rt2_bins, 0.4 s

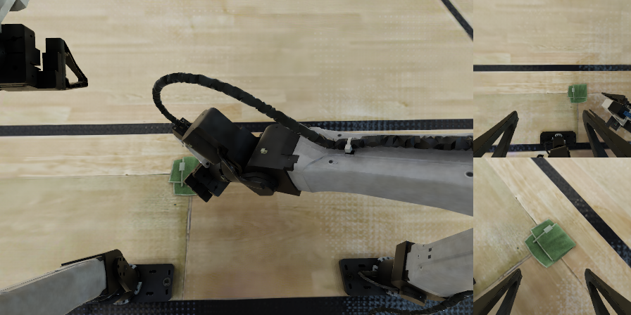R 226 108 103, 37 45 -82, 79 -61 2, 92. L 274 320 312, 47 -1 -88, 0 -100 2, 93. Camera 17 49 551, 46 -2 -89, -2 -100 1

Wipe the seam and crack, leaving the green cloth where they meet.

0 128 131 134 133 125 128 1 128 128 128 128 128 128 0
